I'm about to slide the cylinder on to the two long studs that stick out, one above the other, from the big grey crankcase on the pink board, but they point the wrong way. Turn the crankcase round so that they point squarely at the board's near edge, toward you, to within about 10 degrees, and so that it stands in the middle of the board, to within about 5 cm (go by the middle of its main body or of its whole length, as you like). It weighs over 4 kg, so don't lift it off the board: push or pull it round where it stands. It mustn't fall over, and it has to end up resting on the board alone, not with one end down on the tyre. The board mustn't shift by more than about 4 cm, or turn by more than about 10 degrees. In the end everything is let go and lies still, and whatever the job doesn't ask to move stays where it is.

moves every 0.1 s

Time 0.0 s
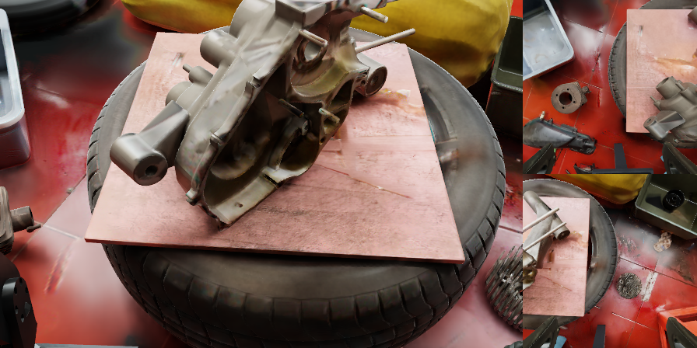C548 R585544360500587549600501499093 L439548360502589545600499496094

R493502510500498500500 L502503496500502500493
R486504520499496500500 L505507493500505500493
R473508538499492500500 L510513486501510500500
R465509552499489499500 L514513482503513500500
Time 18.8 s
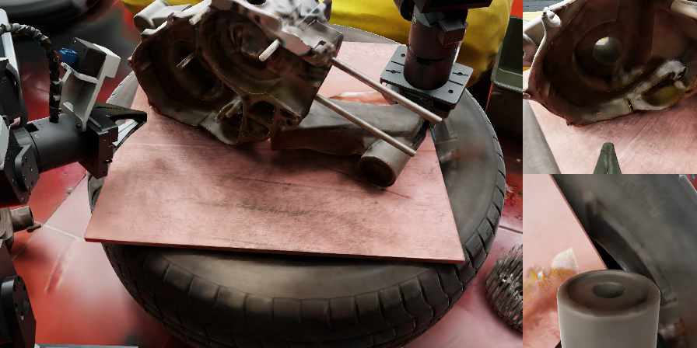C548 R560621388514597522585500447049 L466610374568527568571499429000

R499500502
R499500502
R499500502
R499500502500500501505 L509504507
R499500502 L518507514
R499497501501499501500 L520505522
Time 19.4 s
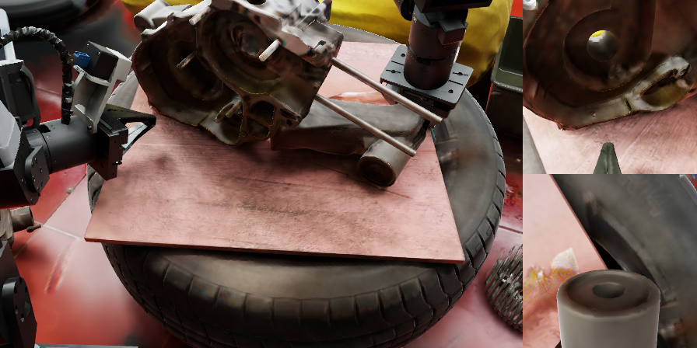C548 R560621388514597521585500447049 L471614376570529565569497427000

R499495500501498501500 L515499527
R500490495501499500500 L506493528503497499500
R501486490502501500500 L502494525502498499500
R503482484502504500500 L501497522501500498500
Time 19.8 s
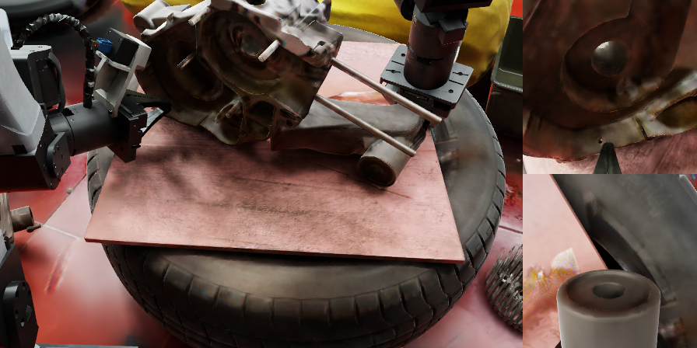C548 R560620388514597522585500447049 L472613383569528567570500428000

R504478478503506500500 L504499520
R504479472503509500500 L506497523501503498500
R503479468504510499500 L508494525502504498500
R502480467504511499500 L511492524503506498500
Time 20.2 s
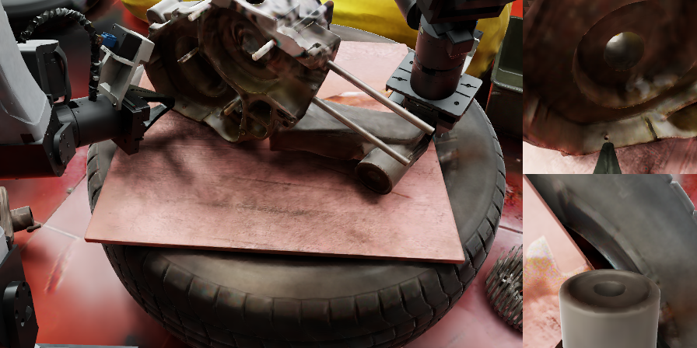C548 R561620382516596523579502438049 L473615388571528565568497427000

R500480467504510498500 L513491523504507498500
R499480469503510498500 L515491522505507498500
R498480471502509498500 L517490521505508498500
R499481472501508498500 L520489520505509498500
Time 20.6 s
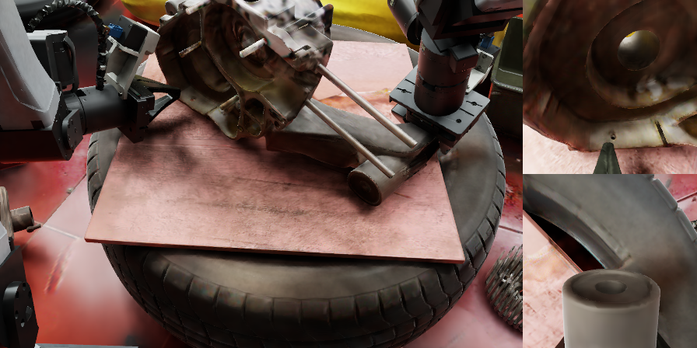C548 R562620375519596522570502429049 L474615394574527562565496424000

R500481471501507498500 L522489519505510498500
R499481470500506498500 L525489518505510498500
R498481469500505498500 L527489516505511498500
R496481469499503497500 L528489514505511498500
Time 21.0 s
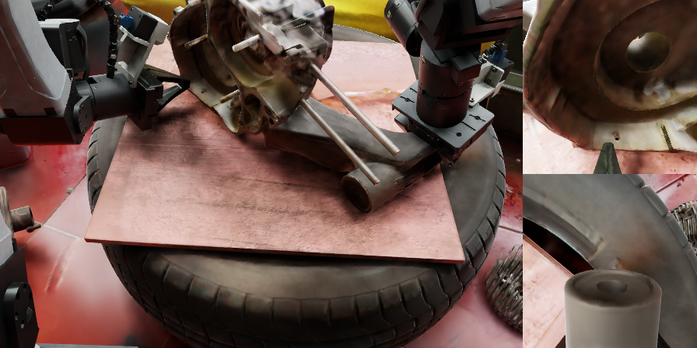C548 R562620369522595520561502421049 L477615399577526559561497421000

R495480469499502497500 L529489513504512498500
R493481469498501497500 L530490511504512498500
R492481469498500497500 L531490509504512498500
R492481470497499497500 L533490507504513498500
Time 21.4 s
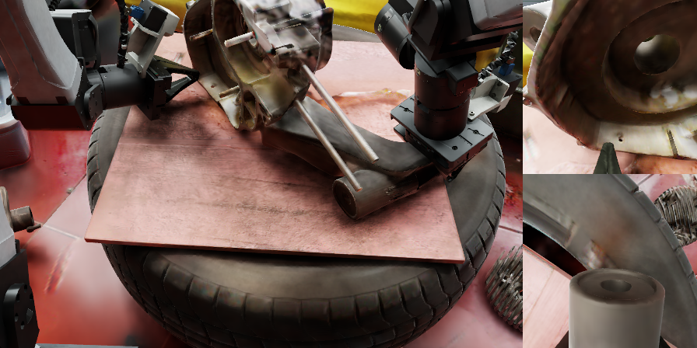C548 R561620363525595517553501415049 L480615404579525555558496419000

R491481469497498497500 L535490506504514498500
R489481470496497498500 L538490505504514498500
R488481469496496497500 L540490504504515498500
R485481471496494497500 L541490502503515498500
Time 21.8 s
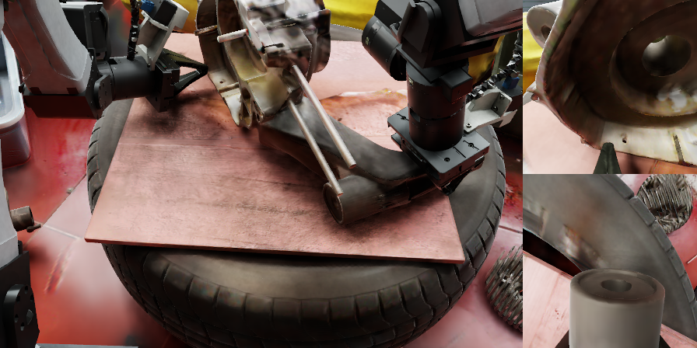C548 R559620357528595513543500410049 L483615408582525552555496416000

R483481472495492498500 L543490500503516498500
R481481473495490498500 L543490497503517498500
R480481475495489498500 L544490495504517498500
R478481475494487498500 L543489492504518498500
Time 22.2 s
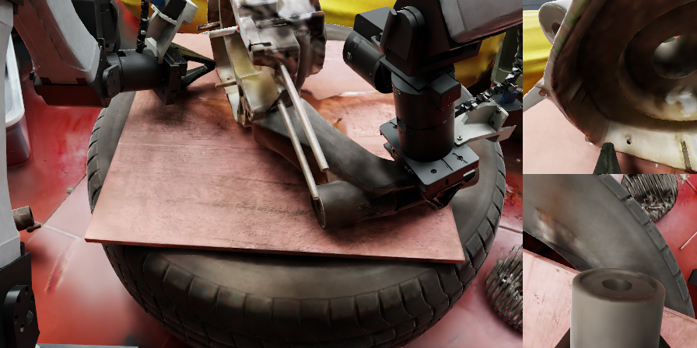C548 R555620352530595509534499406049 L486616411583526550552497415000

R477481477494486499500 L542489490504518497500
R476481478494484499500 L542489488504519497500
R475482480493483499500 L543489486504519497500
R474481481493482499500 L542489485503519496500
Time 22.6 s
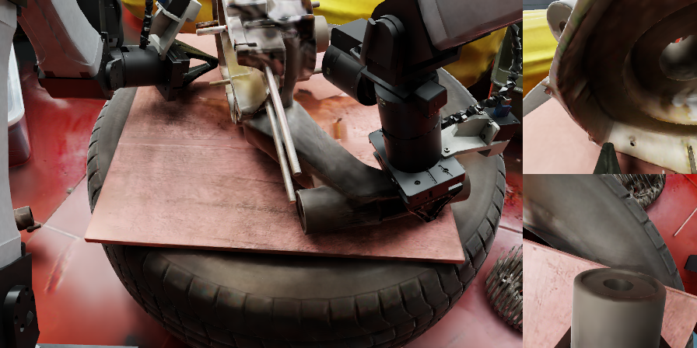C548 R551620347531595507527498404050 L486616413584526547550497413000

R472481482492481500500 L542489484503519496500
R471482482492481501500 L542489484503519496500
R470482484493480501500 L541489483503520496500
R469481485493479501505 L540488482503520495500
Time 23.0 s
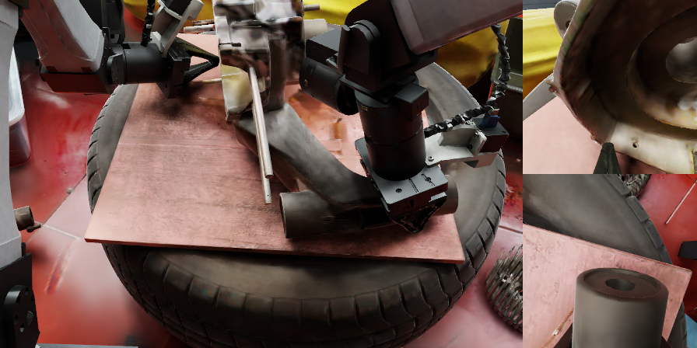C548 R546620343531595502521495402050 L487616414585527546548498412000

R468482485493478502500 L539489482503520495500
R467482486493478503500 L538489482503519495500
R466482487494478504500 L536489481502518495500
R465482487494477504500 L534488481502517495500
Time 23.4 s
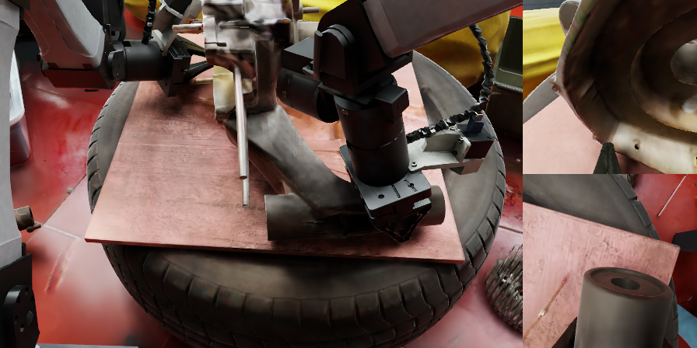C548 R542619340532595499521491403053 L487616415585527544546499411000

R462482487495479505505 L532488482502516494500
R462483487495481505500 L531489482502516494500
R462483487496482506505 L530488483502515494500
R470486490498484506500 L526488484502515494500
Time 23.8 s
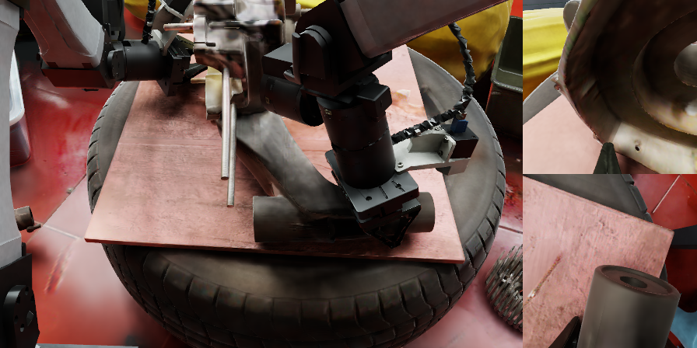C548 R539619337533594495524486404056 L487616415585527544546499411000

R476488493500485507505 L523488484502514494500
R479489494500485507500 L520489485502514494500
R481490494500485507500 L517489486502513494500
R483492495500485507500 L515489486502513494500
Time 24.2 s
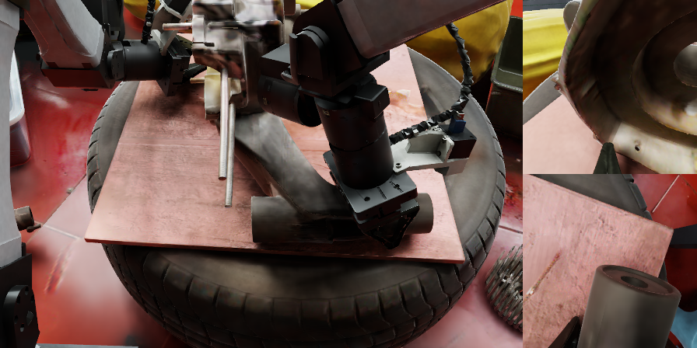C548 R538619337533594495524486404056 L487616415586527543545499411000

R485493495500485507500 L512489487502512495500
R487494495500485507500 L510489488502511495500
R487494495500485507500 L510490489501510495500
R487494495500485506500 L510491490501509496500
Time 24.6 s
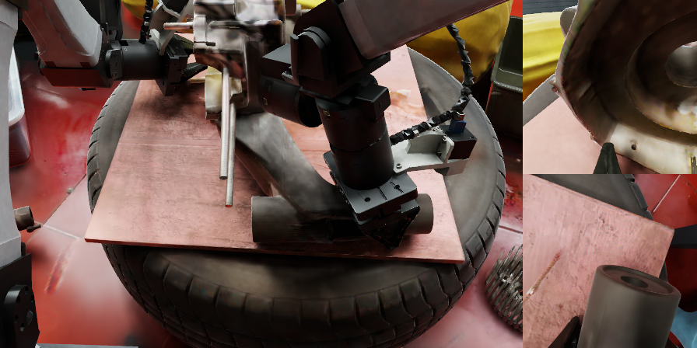C548 R538619337533594495524487404056 L487615414588525541543499410000

R487493495500485506500 L510491491501509496500
R486493495500486506500 L510492491501508496500
R487493495500486506500 L510492491501508496500
R487493495500486506500 L510492491501508496500
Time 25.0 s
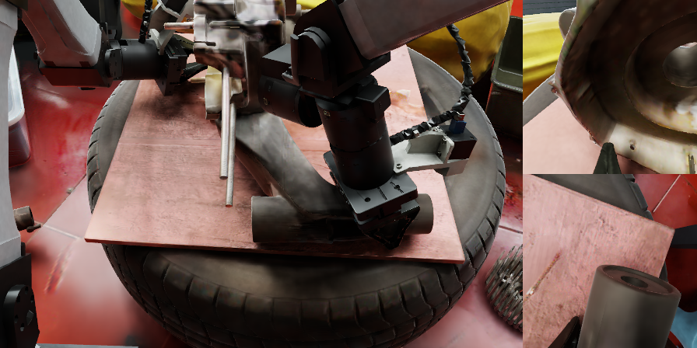C548 R538619337532594495524487404056 L487615413588525540542499409000

R487493495500486506500 L510492492501507497500
R487493495500486506500 L510493492501507497500
R487493495499486506500 L509495493501506498500
R487493495499486505500 L509495494501505498500
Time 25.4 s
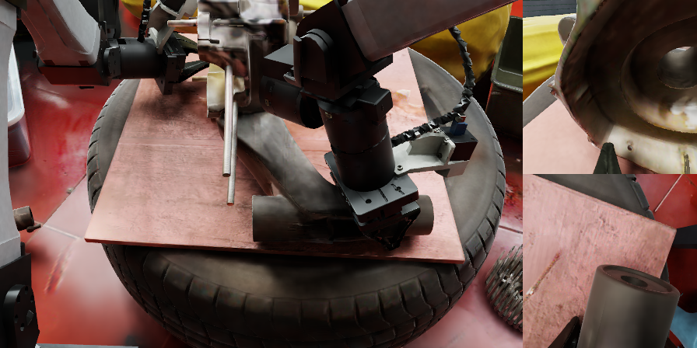C548 R539619337532595496525488404057 L487614413589523538540498408000

R487492495499486505500 L508496495500504498500
R487492495499486505500 L508496495500504498500
R487492495499486505500 L508496495500504498500
R487492495499486505500 L508497495500504499500
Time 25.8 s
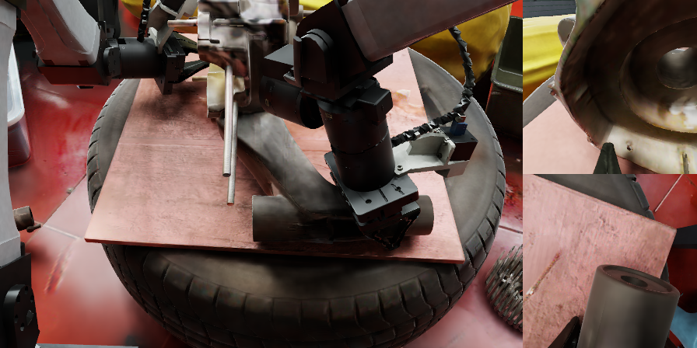C548 R539619337532595496525488404057 L487614413589523538540498408000

R487492495499486505500 L508497495500504499500
R487492495499486505500 L508497495500503499500
R487492495499486505500 L507497496501503499500
R487492495499486505500 L507497496501503499500
R487492495499486505500 L507497495501503499500
R487492495499486505500 L507497495501503499500
R487492495499486505500 L507497496501503499500
R487492495499486505500 L507497496501503499500
R490495496499486505500 L503496494
R492497498499486505500 L499495492500502500500
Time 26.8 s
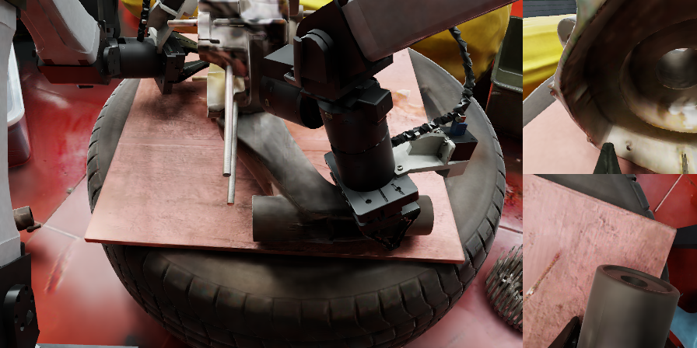C548 R539619337532595496525488404057 L487614413590523538539498408000

R495499499499486505500 L491493489500501501500
R497501500499486505500 L483491487499499502500
R497501500498486504524 L473488484498496504500
R497500500498486504524 L464486486498493505500
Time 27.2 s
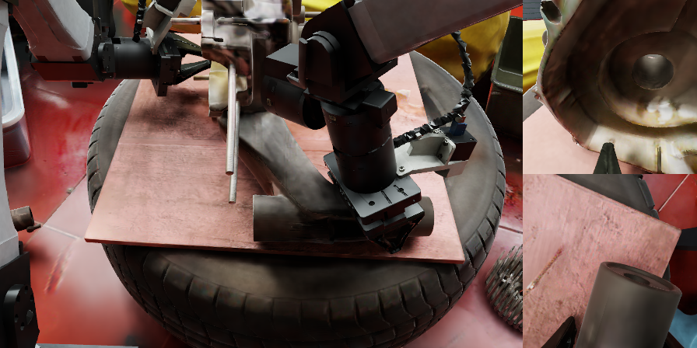C548 R538619337530596498531488406071 L487611407593521531533497406000

R497498500498490503529 L455486490497489507500
R498496502500495502514 L449489493497487509500
R497488502500496501508 L447492493495485510500
R497481503501496501500 L448494491494485511500
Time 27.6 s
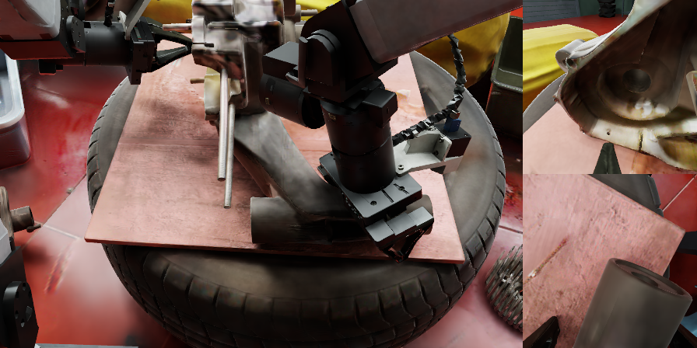C548 R537619337528596498537487408093 L479603404592522533534500406000

R499466505501493501500 L452495489493485511500
R501453506501490501500 L455496488493485511500
R504455504501491500500 L461501490493486510500
R520454503500492496500 L463502491493486510500
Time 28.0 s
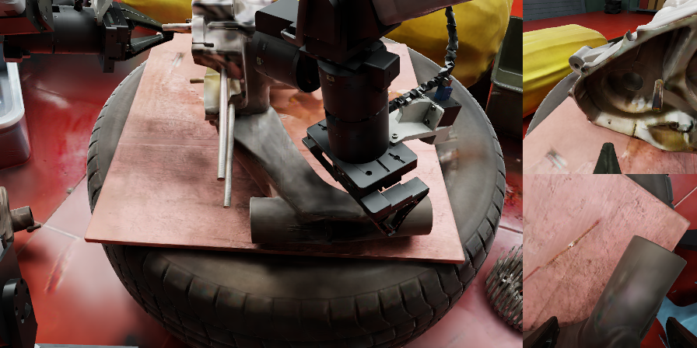C548 R532609339521598502546492412093 L472596401590525537538500407000

R533455500499493493500 L463503492492486510500
R538453502499492492500 L462501492492486510500
R541453505500493493500 L463501493493486511500
R541458505501493492500 L466502495494486511500
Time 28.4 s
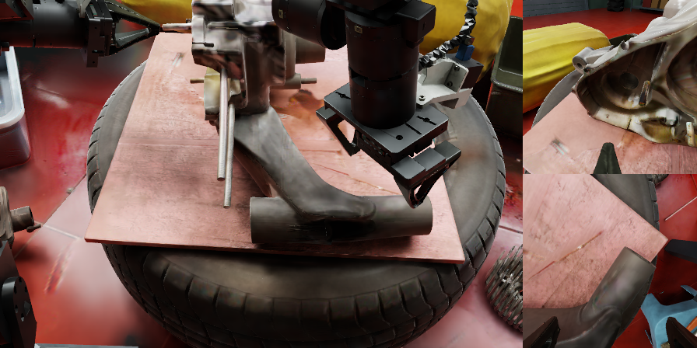C548 R536599340519598503554492416093 L469593398588527538540498408000

R541465503501494491500 L468504497494487511500
R538470502501495491500 L469506499494487511500
R534473503501496491500 L469508500494487511500
R531476503502497492500 L470507502495487511500
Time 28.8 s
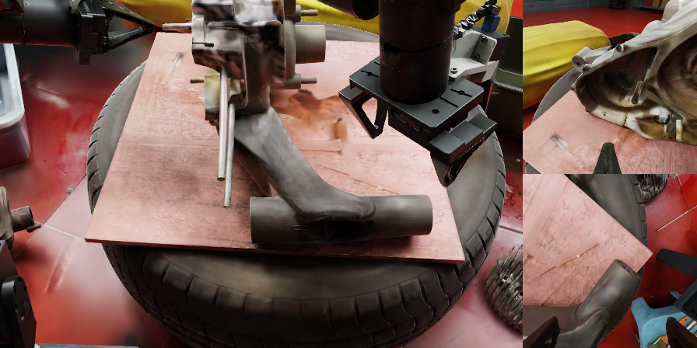C548 R541593341520598503559491420093 L467591396588529538541496409000

R528480502502499492500 L471507503496488511500
R527481502503499492500 L471506504497488511500
R527481503503500493500 L471506504497488511500
R527480504504500493500 L471505504497488511500
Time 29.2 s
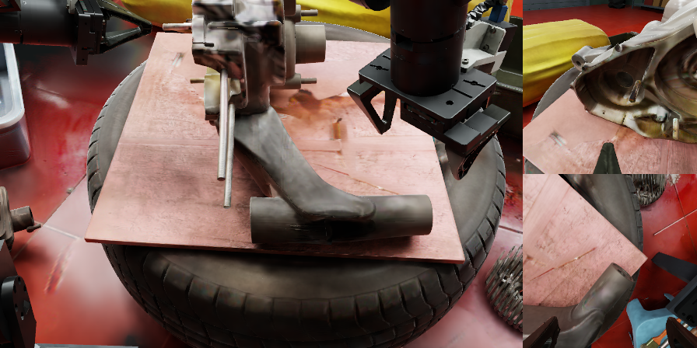C548 R544591341520598503562490422093 L467591395588529538541495409000

R527479504504500493500 L471504504498488511500
R526480503504500493500 L471504505498488511500
R524482502503501493500 L471506505498488511500
R523484501503502493500 L472507505497488511500
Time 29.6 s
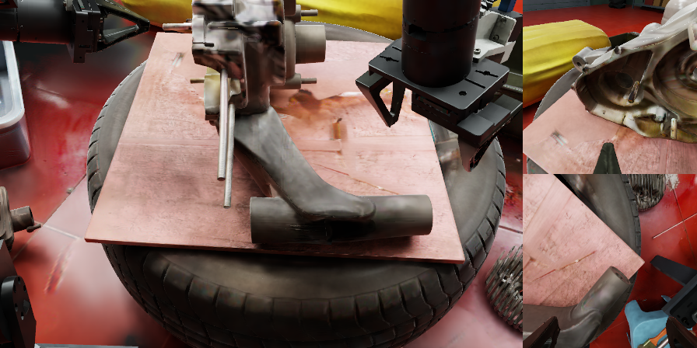C548 R545589342520598504563490423093 L466590395587529539542496409000

R521486501503502493500 L472507506497488511500
R520487501504503493500 L472507506497488511500
R520487502504503493500 L472507506498488511500
R520487502504503493500 L476507506498489510500
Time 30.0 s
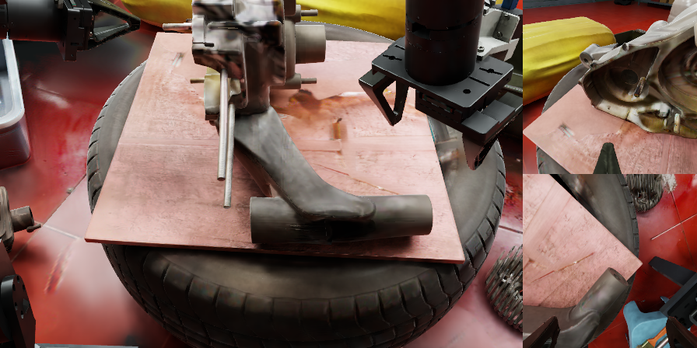C548 R547588342521598504563489423093 L462589395585532543546497411000

R518488501503503494500 L484509504498492508500
R513492501503502495500 L492511503497495506500
R507496500501501497500 L495511502497496504500
R503499500 L496509501497497503500
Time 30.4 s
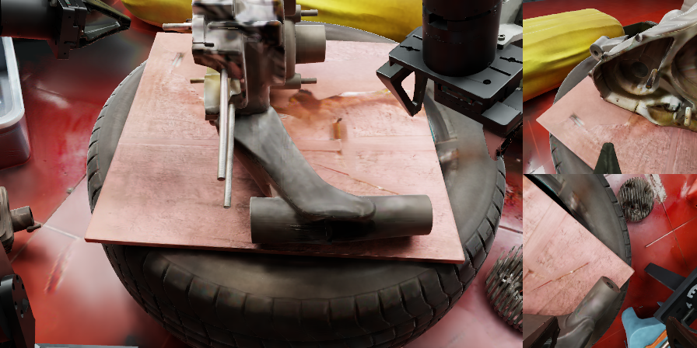C548 R551586342526596506561488422093 L460590396581537546550499414000

L498506500498499501500
L500504499
R499501501 L500503499
R498501501 L500502499
R498501501 L501502499
R498501501 L501502499
R498501501 L501502499
R498501501 L501502499
L501502499
L501502499
L501502499
L501502499
L501502499
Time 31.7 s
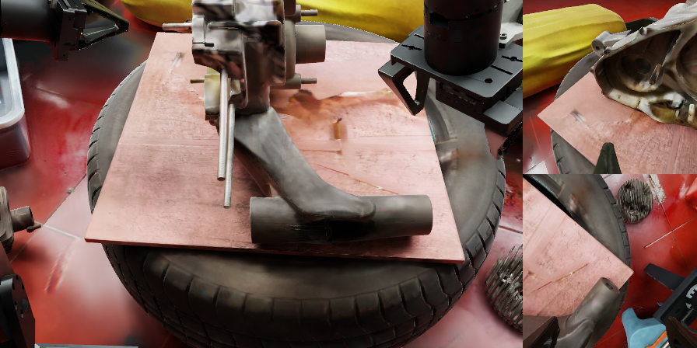C548 R551585342526596506561488422093 L459591396580538547551499414000

hold
hold
hold
hold
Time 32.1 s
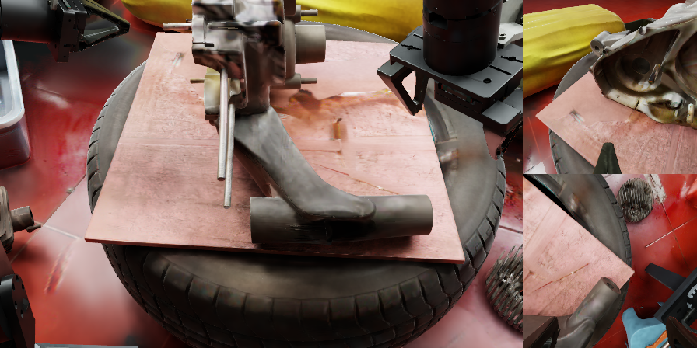C548 R551586342526596506561489422093 L459592396580538546551498414000

hold
hold
hold
hold
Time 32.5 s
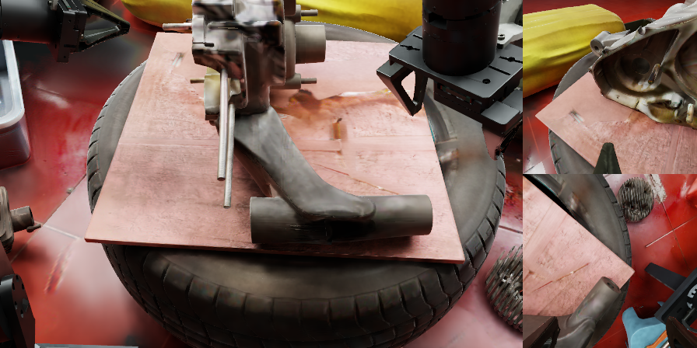C548 R551586342526596506561489422093 L459592396580538546551498414000

hold
hold
hold
hold
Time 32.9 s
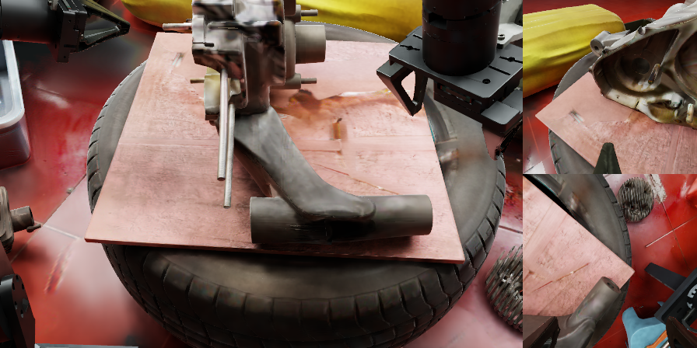C548 R551586342526596506561489422093 L459592396580538546551498414000

hold
hold
hold
hold
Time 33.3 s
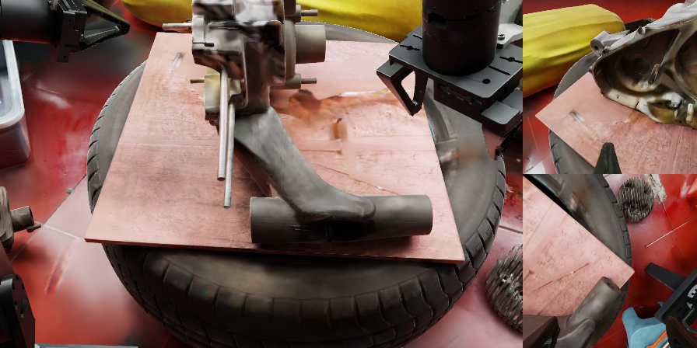C548 R551586342526596506561489422093 L459592396580538546551498414000

done
